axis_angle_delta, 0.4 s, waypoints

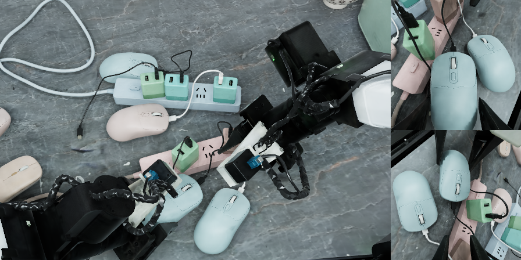R 192 -93 96, -2 65 -76, 73 52 43, 25. L 133 26 46, 41 -60 -69, -84 -54 -4, 65. Camera -119 -12 724, 50 -4 -87, -9 -100 0

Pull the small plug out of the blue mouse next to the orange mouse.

right position: 0.0 0.0 0.0; gripper: 2.6
left position: 0.9 -1.8 2.8; rotation: -0.79 -0.29 -0.53 4.9; gripper: 2.4
